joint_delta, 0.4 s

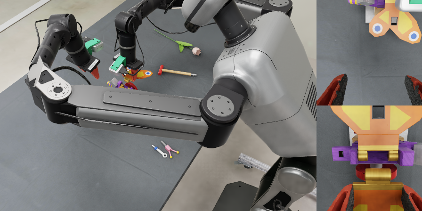R joints 37 167 -82 -4 -84 1, 433 -21 171, 0 10 -99, 100 -8 -1, 43. L joints -49 152 -86 -13 77 30, 488 129 276, 1 -27 -96, -100 7 -3, 53. Camera -115 694 983, 34 -58 -74, -86 -50 0

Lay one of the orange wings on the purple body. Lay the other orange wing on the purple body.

R495515481501487498457 L500500500500500500501
